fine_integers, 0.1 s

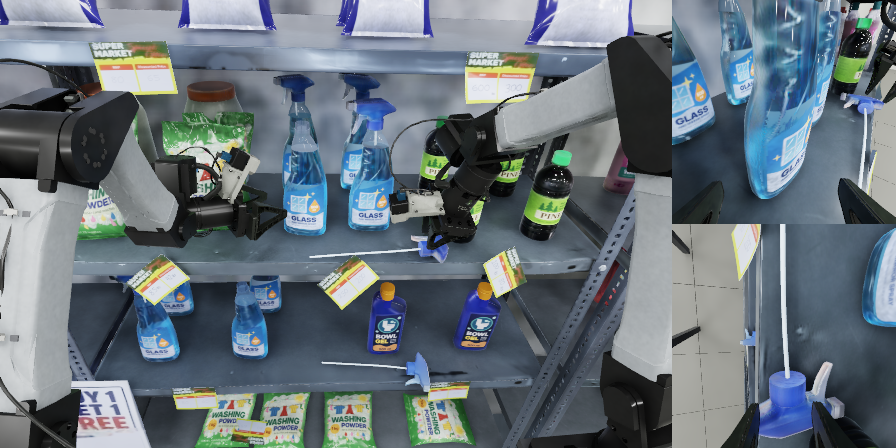R 402 -196 443, 28 23 -93, 96 0 29, 37. L 478 102 476, 46 -87 -17, -88 -47 3, 81. Camera -200 58 873, 83 -10 -55, -10 -99 3
40225,-19626,44295,21166,21867,5641,3743,47829,10204,47597,17246,-10029,14201,8139

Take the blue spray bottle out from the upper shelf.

40309,-19552,44113,21178,21874,5650,3666,47959,9835,47533,17123,-10136,14201,8040
